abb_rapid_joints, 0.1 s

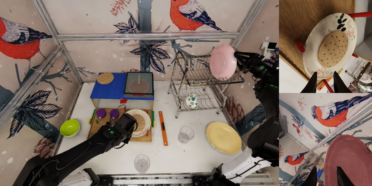R joints -31 103 92 31 -68 69, 475 -411 445, 79 61 13, 47 -45 -76, 31. L joints -42 72 43 -28 -11 -106, 253 120 108, 51 -20 -83, 77 -33 55, 27. Camera -48 61 797, 64 0 -77, -1 -100 -1
T_ROB_R: MoveAbsJ [-31.4,102.8,92.4,31.1,-68.2,68.6], vmax, fine, tool0;
T_ROB_R: g_MoveTo 30.9;
T_ROB_L: MoveAbsJ [-42.3,72.1,42.6,-27.8,-10.6,-105.6], vmax, fine, tool0;
T_ROB_L: g_MoveTo 27.3;

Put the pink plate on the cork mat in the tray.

T_ROB_R: MoveAbsJ [-31.0,103.1,93.1,29.8,-68.9,67.5], vmax, fine, tool0;
T_ROB_R: g_MoveTo 31.7;
T_ROB_L: g_MoveTo 28.0;
